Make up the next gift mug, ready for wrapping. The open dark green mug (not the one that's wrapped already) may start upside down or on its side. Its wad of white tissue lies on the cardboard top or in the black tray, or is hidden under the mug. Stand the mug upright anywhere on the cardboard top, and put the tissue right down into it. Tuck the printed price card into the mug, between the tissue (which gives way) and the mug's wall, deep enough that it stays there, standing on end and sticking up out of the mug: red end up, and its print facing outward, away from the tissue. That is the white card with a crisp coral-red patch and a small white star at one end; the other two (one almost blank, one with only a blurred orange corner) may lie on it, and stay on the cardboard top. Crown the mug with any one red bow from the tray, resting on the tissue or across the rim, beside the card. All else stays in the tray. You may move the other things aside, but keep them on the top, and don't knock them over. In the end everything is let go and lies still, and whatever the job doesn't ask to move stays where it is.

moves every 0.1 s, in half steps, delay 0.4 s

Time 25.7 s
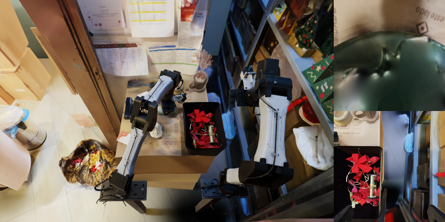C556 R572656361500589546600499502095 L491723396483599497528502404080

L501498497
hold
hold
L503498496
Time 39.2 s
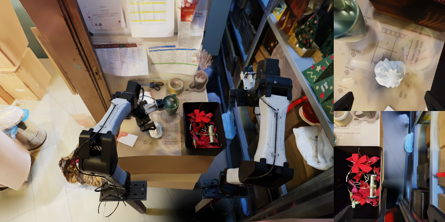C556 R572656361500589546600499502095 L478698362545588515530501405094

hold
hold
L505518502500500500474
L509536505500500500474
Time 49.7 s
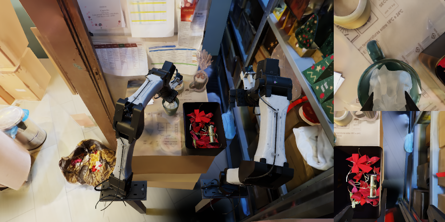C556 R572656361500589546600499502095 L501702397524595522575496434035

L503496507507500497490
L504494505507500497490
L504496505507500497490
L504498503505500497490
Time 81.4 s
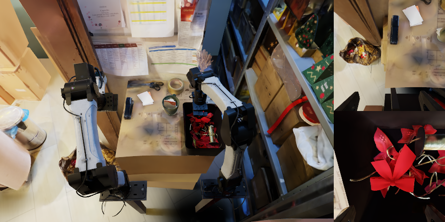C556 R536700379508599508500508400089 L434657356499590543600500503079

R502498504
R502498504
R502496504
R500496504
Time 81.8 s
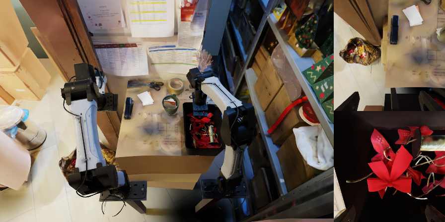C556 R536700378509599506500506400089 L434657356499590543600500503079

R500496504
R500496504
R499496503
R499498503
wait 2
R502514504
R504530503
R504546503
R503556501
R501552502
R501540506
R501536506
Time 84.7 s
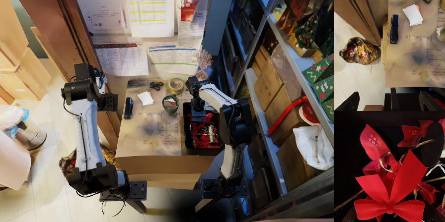C556 R536713378509599507500507400089 L434658356499590543600500503079

hold
R499500498500498500495
R499500498500498500495
R500498500500498500494
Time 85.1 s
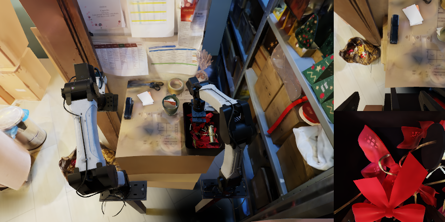C556 R536714378509599507500507400089 L434658356499590543600500503079

R500498500501500502494
R498498501501500502494
R498498501501500502494
R498496501501500502494
R498498501500500500494
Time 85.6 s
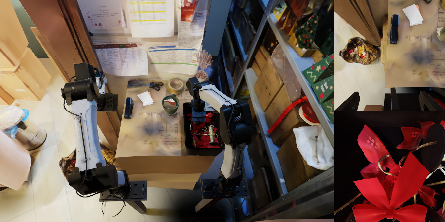C556 R537714378509599507501507400082 L434658356499590543600500503079

R498498501500500500494
R498498501500500500494
R500498500500500500494
R500498500500500500495
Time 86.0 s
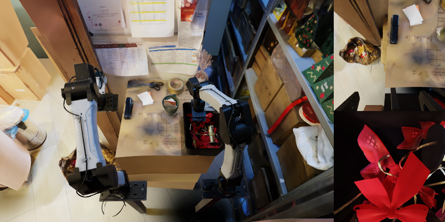C556 R537714378509599507501507400073 L434658356499590543600500503079

R500498500500500500495
R500498500500500500507
hold
hold
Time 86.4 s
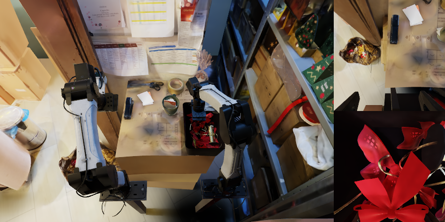C556 R537714378509599507501507400070 L434658356499590543600500503079

hold
R502478490497500499500
R506460480492500497500
R503430483492494497500
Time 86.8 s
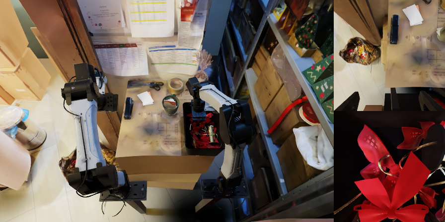C556 R537714378509599507501507400070 L434658356499590543600500503079

R498408487495488498500
R484402499498474501500
R473406504498462501500
R462426509498452501500
R450450511496446500500
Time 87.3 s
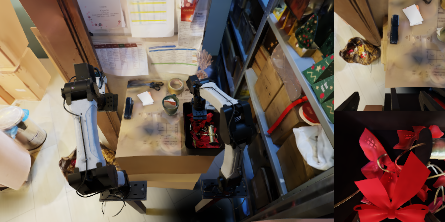C556 R537709378510599505502505400070 L434658356499590543600500503079

R447482510490442498500
R446498513488440497500
R447500514490440498500
R446498517493440499500
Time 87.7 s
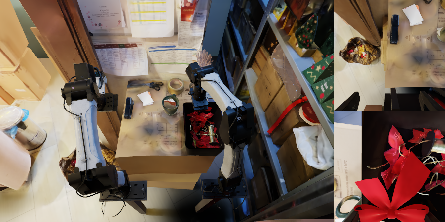C556 R533693382508599512517510402070 L434658356499590543600500503079

R445498515496440500500
R445500515496440500500
R444504513496440500500
R443506514497438499500
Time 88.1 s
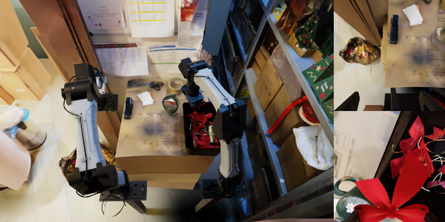C556 R525691386505599510544507410070 L434658356499590543600500503079

R443510514497438499500
R442512513497440499500
R442514513500442500500
R445514511500446500500
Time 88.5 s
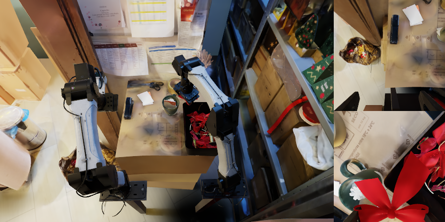C556 R518690389502599511567507426070 L434658356499590543600500503079

R456512506498458501500
R461510507500464500500
R466512503498470501500
R468512502498472501500
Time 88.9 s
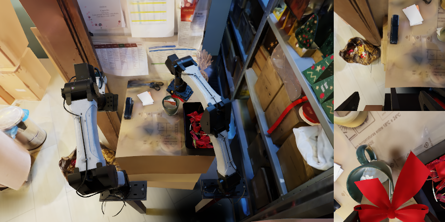C556 R510691392500599512585506448070 L434658356499590543600500503079

R468512502498474501500
R474510501499482503500
R473510500499484503500
R473510500501484502500
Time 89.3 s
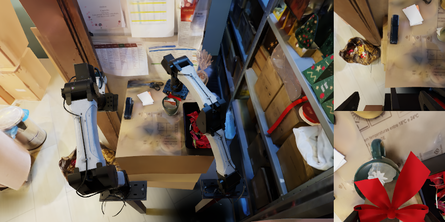C556 R506692394498599512593506463070 L434658356499590543600500503079

R469512504501482502500
R470512503501484502500
R476512505501488502500
R484510499499492503500
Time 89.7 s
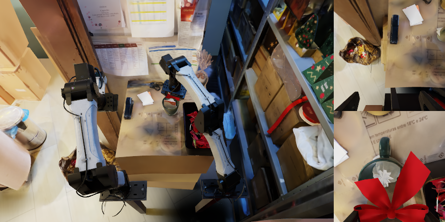C556 R503692394497599512595506470070 L434658356499590543600500503079

R487508500
R487508500
R487508500
R487508502
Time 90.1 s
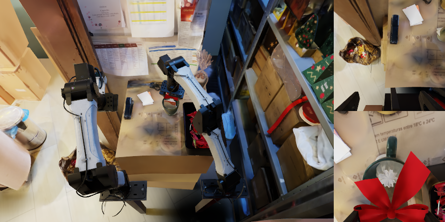C556 R501693394497599513597506476070 L434658356499590543600500503079

R489506501
R492506502
R496506502
R499506503
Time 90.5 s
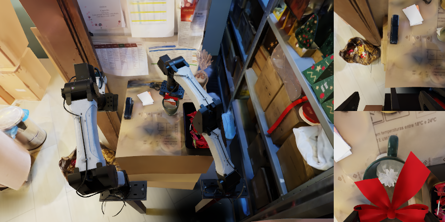C556 R501693394496599512597507478070 L434658356499590543600500503079

R501504502
hold
hold
hold
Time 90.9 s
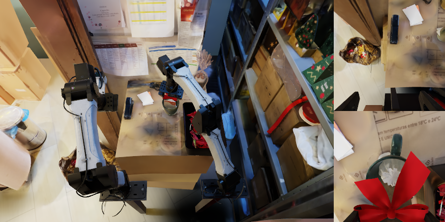C556 R500694394495599512597507478070 L434658356499590543600500503079

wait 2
R501510502499504498500
R500518504500506500500
R499526507502508499500
R500524509503508501500
R497506512508508503500
R497486512511506504500
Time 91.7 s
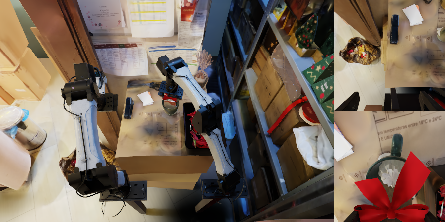C556 R500695394495599511597507478070 L434658356499590543600500503079

R499480512511506504500
R501484506509504505500
R502490504508504503500
R500494504508504503500
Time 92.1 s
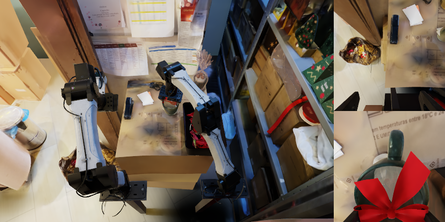C556 R500703394497600508597504477070 L434658356499590543600500503079

R499492507506504504500
R501492506505504502500
R500490504505504502500
R500490504505504502500
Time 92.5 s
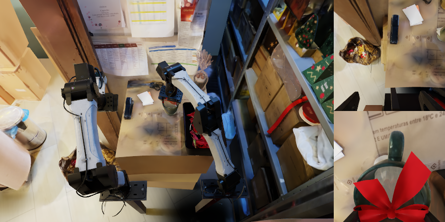C556 R500703394497599510597505477070 L434658356499590543600500503079

R500490504505504502500
R500490504505504502500
R500490504505504502500
R500490504504504500500
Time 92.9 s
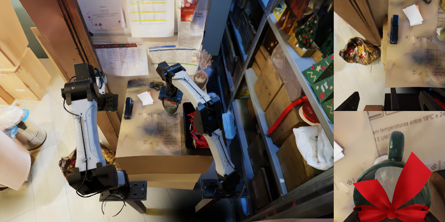C556 R500704394497599510597506477070 L434658356499590543600500503079

R500486504504504500500
R500482504503504501500
R500478504503504501500
R500476504505504502500
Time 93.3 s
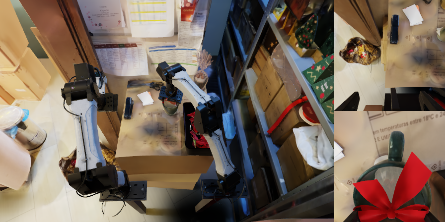C556 R500704394497599511597506477070 L434658356499590543600500503079

R502482504
R503486501
R503486501
R503486501
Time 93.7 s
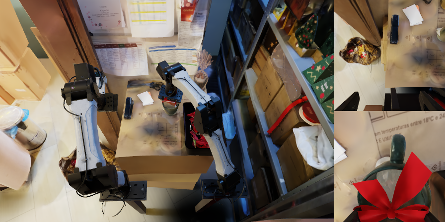C556 R499702395496599512597507476070 L434658356499590543600500503079

R503486501
R503486501
R503486501
R503490501
R502494499
R502496499
R502496499
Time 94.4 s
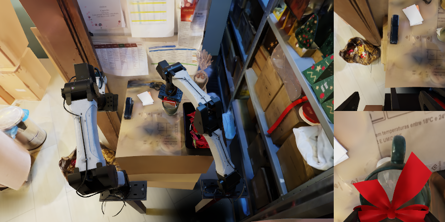C556 R499702395496599512597507475070 L434658356499590543600500503079

R502496499
R500496500
R500496500
R500496500
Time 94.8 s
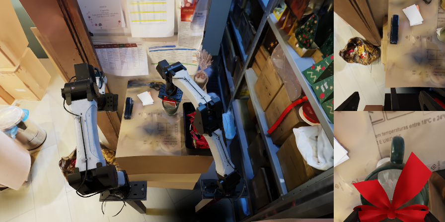C556 R499701395496599513596507475070 L434658356499590543600500503079

R500496500
R500496500
hold
R500496500
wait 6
R500500500
R500502500
R500504500
R500506500
R500506500
hold
hold
hold
hold
R498500501500500500518
R498500501500500500518
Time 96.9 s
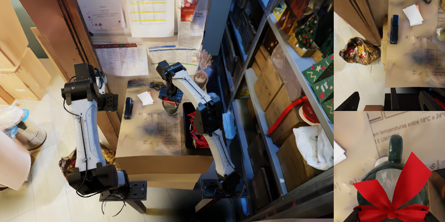C556 R500702395497599512597506475070 L434658356499590543600500503079

R498500501500500500511
hold
hold
hold
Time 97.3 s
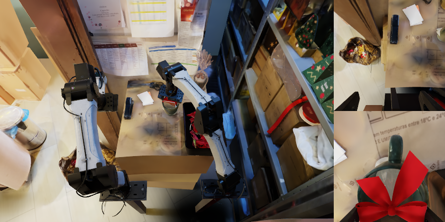C556 R500702395496599512597507475082 L434658356499590543600500503079

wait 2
R502488495497500499500
R507476488494500496500
R506460490499498498500
R506460490500498500500
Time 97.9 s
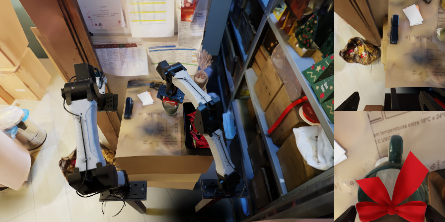C556 R500702395496599512596507475087 L434658356499590543600500503079

R527458483502494499500
R546440476506492499500
R568438465507492497500
R579438462507492497500
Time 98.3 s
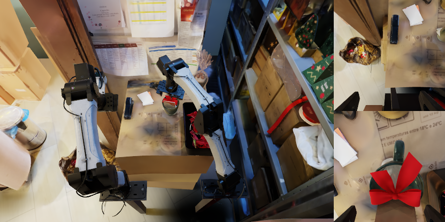C556 R499693396493598517596511475087 L434658356499590543600500503079

R587454465506494495500
R565480478502494495500
R562494477499494494500
R566496475499492494500
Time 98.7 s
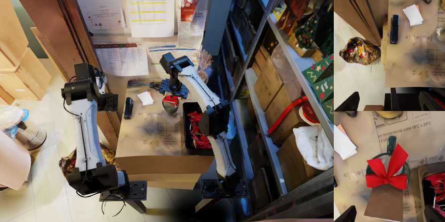C556 R504685391493598519597511479087 L434658356499590543600500503079

R578492465498492492500
R566486475502494495500
R560482478503494496500
R554490478500494496500
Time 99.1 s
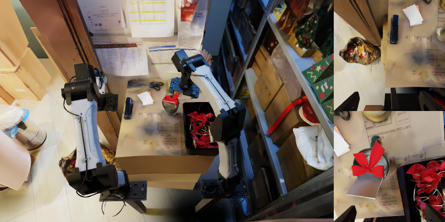C556 R515679386494598521598510480087 L434658356499590543600500503079

R555496476497496495500
R551498478497496495500
R537500480496496495500
R533504480496496495500
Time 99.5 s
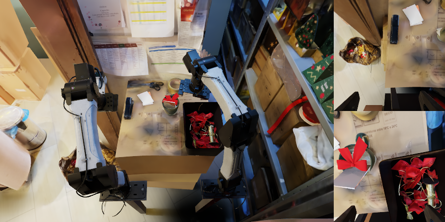C556 R525674382496597523598509482087 L434658356499590543600500503079

R529506482496498495500
R529508482494498496500
R528506484
R526506485
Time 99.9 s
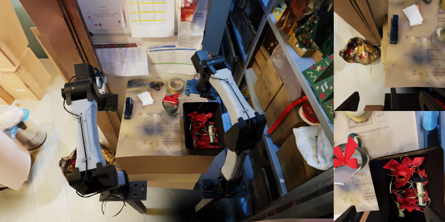C556 R532672379496597524598508483087 L434658356499590543600500503079

R525508483494498496500
R524508484495498498500
R519510484495498498500
R515510486
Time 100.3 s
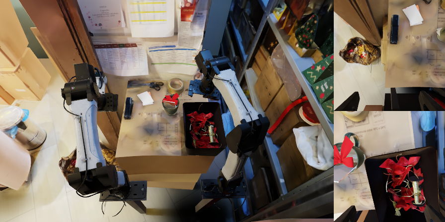C556 R535671378497597525598507483087 L434658356499590543600500503079

R510512489495500498500
R507512492495500498500
R507514492495500498500
R507512492495500498500
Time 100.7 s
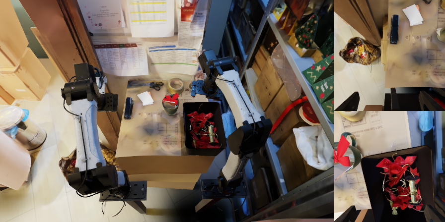C556 R537670377498597525598507483087 L434658356499590543600500503079

R506512495
R505504497
R504502498
hold
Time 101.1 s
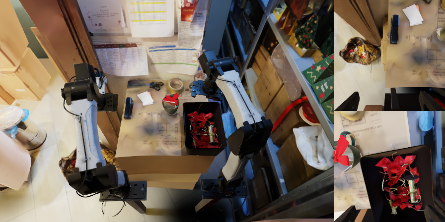C556 R538671376498597524598506483087 L434658356499590543600500503079

hold
hold
hold
hold
